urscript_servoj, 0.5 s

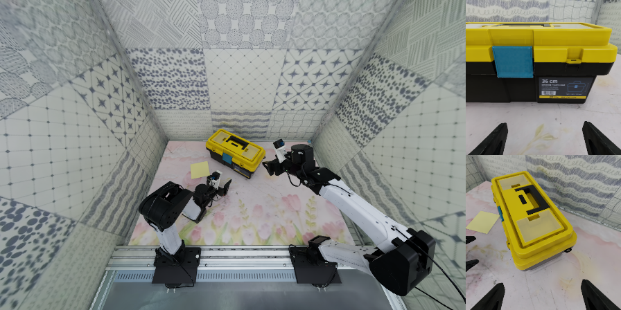R joints 22 74 62 -21 -7 -5, 367 -131 257, 72 43 -55, 52 -86 0, 80. L joints -26 105 19 79 7 3, 354 107 106, 83 -54 -14, -55 -84 0, 79. Camera -44 61 802, 63 -1 -78, -1 -100 1
servoj([0.3755, 1.2875, 1.0814, -0.3727, -0.1212, -0.0901]) # right
rq_move(21) # right
servoj([-0.4563, 1.8395, 0.3299, 1.3763, 0.1209, 0.0449]) # left
rq_move(25) # left

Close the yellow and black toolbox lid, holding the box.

servoj([0.3752, 1.2875, 1.0814, -0.3661, -0.1216, -0.0901]) # right
rq_move(20) # right
servoj([-0.4570, 1.8357, 0.3324, 1.3602, 0.1189, 0.0464]) # left
rq_move(21) # left
